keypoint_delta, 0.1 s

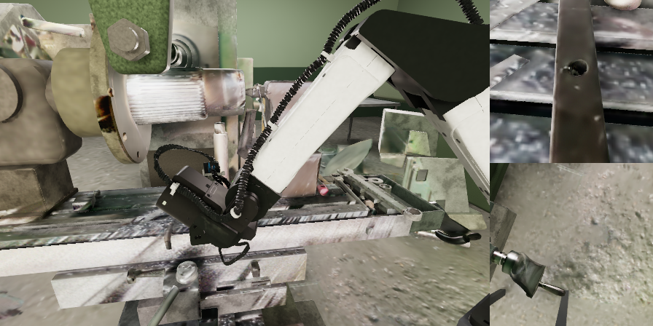R 703 8 728, -22 89 41, 87 -1 49, 94. L -68 303 459, -21 50 84, 97 -1 24, 29. Camera 320, 0 35 94, 100 0 0

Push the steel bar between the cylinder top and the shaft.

R500500500 L498465491474493497529491512
